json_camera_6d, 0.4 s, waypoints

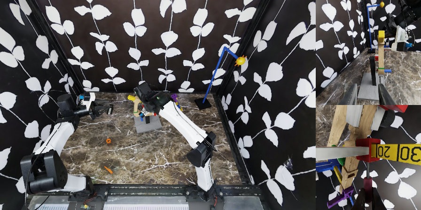R 4 -34 786, 18 -21 96, -69 -73 -2, 11. L -271 -1 762, 91 -26 32, 39 77 -50, 32. Camera 892, 1 -64 -77
{"right": {"position": [0.004, -0.034, 0.786], "rotation": [-0.704, 0.655, 0.277, -0.686, -0.727, -0.025], "gripper": 0.011}, "left": {"position": [-0.271, -0.001, 0.762], "rotation": [0.112, -0.580, -0.807, 0.394, 0.771, -0.500], "gripper": 0.032}}

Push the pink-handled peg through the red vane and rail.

{"right": {"position": [0.001, -0.031, 0.789], "rotation": [-0.704, 0.655, 0.276, -0.686, -0.727, -0.024], "gripper": 0.000}, "left": {"position": [-0.271, -0.001, 0.761], "rotation": [0.112, -0.579, -0.808, 0.392, 0.773, -0.499], "gripper": 0.032}}
